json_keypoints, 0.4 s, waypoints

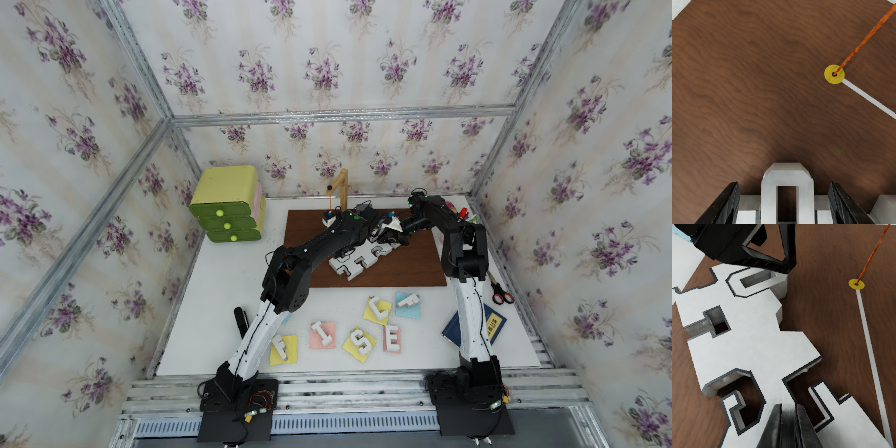R 473 -128 54, -6 82 -57, 100 8 1, 8. L 442 34 71, 45 31 -84, 58 -81 1, 61. Camera -124 35 866, 64 0 -77, -2 -100 -2
{"right": {"points": [480.5, -226.1, 122.1, 459.3, -128.9, 53.6, 486.7, -126.6, 53.9]}, "left": {"points": [388.2, -4.0, 171.5, 465.5, 0.8, 71.3, 418.2, 66.8, 70.8]}}

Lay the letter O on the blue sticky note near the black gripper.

{"right": {"points": [480.0, -224.7, 118.9, 457.2, -129.3, 48.5, 484.8, -126.8, 48.4]}, "left": {"points": [396.9, -0.9, 153.5, 474.3, 3.3, 53.1, 426.2, 70.0, 52.5]}}
